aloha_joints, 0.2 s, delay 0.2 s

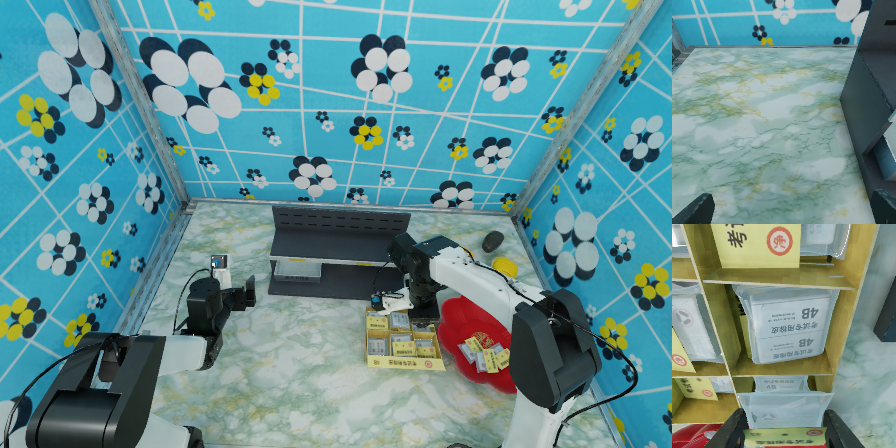R joints 28 110 85 -69 10 -62, 315 -172 72, 0 -19 -98, 100 0 0, 46. L joints -1 89 22 43 -2 -2, 388 304 82, 92 2 -40, 3 -100 1, 93. Camera -51 45 797, 67 0 -74, 3 -100 3
[-0.024, 1.550, 0.385, 0.755, -0.039, -0.033, 1.00, 0.486, 1.928, 1.488, -1.210, 0.168, -1.074, 0.49]

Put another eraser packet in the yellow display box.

[-0.024, 1.550, 0.385, 0.755, -0.039, -0.033, 1.00, 0.485, 1.928, 1.477, -1.201, 0.166, -1.075, 0.45]
